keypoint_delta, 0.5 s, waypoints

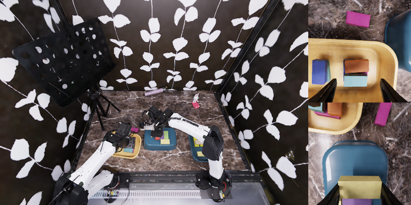R 10 782 367, -27 96 7, 1 -7 100, 60. L -156 810 305, 9 94 32, 99 -5 -12, 75. Camera 899, 1 78 62, 100 -2 0

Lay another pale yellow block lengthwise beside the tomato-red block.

R490505496506499502506506483 L501497501504496514494496509
